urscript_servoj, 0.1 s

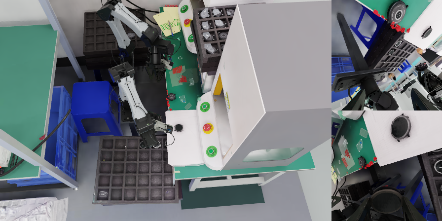R joints -68 94 62 -80 -33 -48, 157 -311 108, 39 49 -78, -32 -73 -61, 46. L joints -34 72 47 -43 36 -73, 163 -72 127, -8 -65 -75, 55 -66 51, 66. Camera 152 -873 1353, 4 44 -90, 100 -8 0
servoj([-1.1895, 1.6394, 1.0886, -1.4004, -0.5681, -0.8358]) # right
rq_move(128) # right
servoj([-0.5997, 1.2617, 0.8256, -0.7505, 0.6226, -1.2792]) # left
rq_move(73) # left

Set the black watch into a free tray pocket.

servoj([-1.2848, 1.6607, 1.0934, -1.3854, -0.4988, -0.8965]) # right
rq_move(147) # right
servoj([-0.6670, 1.2763, 0.8296, -0.7152, 0.4892, -1.3341]) # left
rq_move(71) # left
